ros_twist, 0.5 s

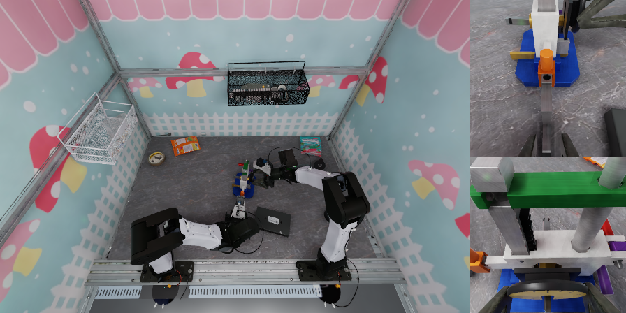R 379 -55 92, 15 85 -50, 98 -17 1, 63. L 229 19 61, 85 -16 -50, -19 -98 0, 22. Camera -125 46 876, 63 -1 -78, -1 -100 0

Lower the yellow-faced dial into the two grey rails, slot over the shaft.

right_twist: {linear: {x: -0.002, y: 0.001, z: -0.012}, angular: {x: 0.00, y: 0.00, z: 0.00}}
right_gripper: {position: 0.050}
left_twist: {linear: {x: 0.000, y: 0.000, z: 0.000}, angular: {x: 0.00, y: 0.00, z: 0.00}}
left_gripper: {position: 0.022}
